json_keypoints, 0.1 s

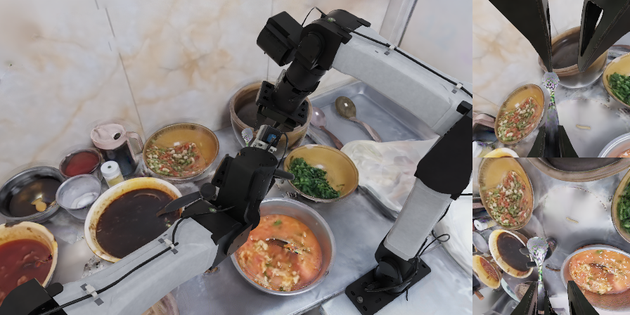R 331 -217 248, 26 29 -92, -61 -69 -39, 32. L 301 -150 221, 80 -50 -34, -61 -67 -43, 13. Camera -74 84 710, 58 -34 -74, -50 -87 0
{"right": {"points": [299.2, -251.1, 358.6, 346.5, -199.2, 257.9, 314.9, -234.7, 237.9]}, "left": {"points": [206.0, -89.6, 261.1, 291.4, -161.3, 213.6, 311.5, -139.0, 227.8]}}

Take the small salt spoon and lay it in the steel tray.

{"right": {"points": [297.0, -245.2, 365.0, 345.3, -191.2, 265.9, 313.1, -226.7, 244.7]}, "left": {"points": [208.7, -98.9, 255.9, 297.2, -167.3, 211.2, 309.5, -154.1, 219.8]}}
